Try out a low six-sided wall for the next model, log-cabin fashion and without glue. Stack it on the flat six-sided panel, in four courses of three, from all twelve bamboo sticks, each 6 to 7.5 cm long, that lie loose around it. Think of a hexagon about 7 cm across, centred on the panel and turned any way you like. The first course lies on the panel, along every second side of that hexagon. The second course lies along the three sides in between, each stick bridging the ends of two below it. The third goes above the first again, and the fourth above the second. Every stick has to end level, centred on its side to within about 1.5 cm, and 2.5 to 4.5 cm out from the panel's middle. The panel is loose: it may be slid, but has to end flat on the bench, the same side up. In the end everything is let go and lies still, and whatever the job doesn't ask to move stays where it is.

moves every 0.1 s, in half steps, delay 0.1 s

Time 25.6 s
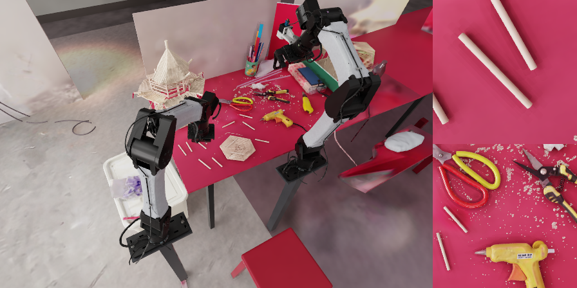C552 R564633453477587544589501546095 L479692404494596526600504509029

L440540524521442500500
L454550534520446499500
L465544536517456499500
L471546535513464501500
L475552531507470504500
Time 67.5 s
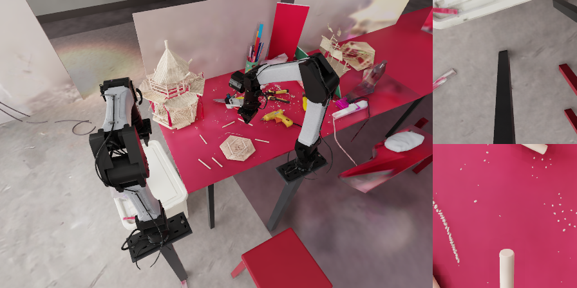C552 R530695432497600501550500586004 L431668381500600499597500524032

R472498432501470501498
R471496439503472503498
R478496453503478503498
R481506467503476503498
R488516478503476503498
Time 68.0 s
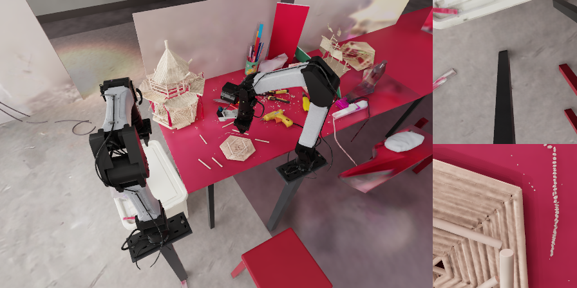C552 R525696419498600500533500595004 L431668381500600499597500524032

R491518486503478503498
R491522495503486503498
R490522505503492503498
R492526506
R493526505
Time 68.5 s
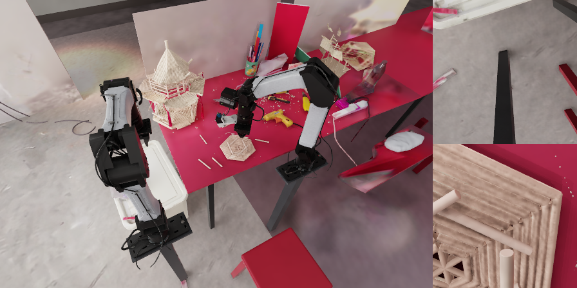C552 R525698416499600500524500597004 L431668381500600500597500524032

R494528503500498500498
R493526505
R493526505
R494522503
R494518503
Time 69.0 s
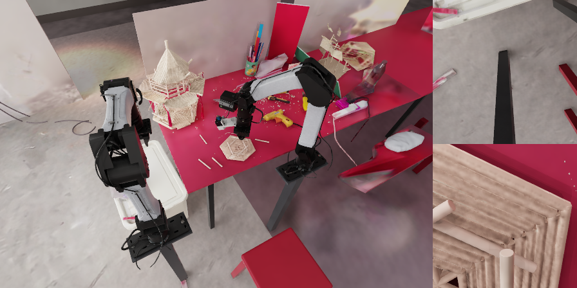C552 R525702416500600500523500597004 L431668381500600500597500524032

R494514503
R494512503
R497510503
R497510503
R497510503
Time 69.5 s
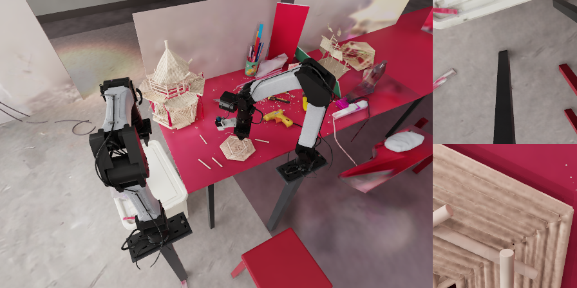C552 R525703417499600500523500597004 L431668381500600500597500524032

R497508503
R497504503
hold
hold
hold
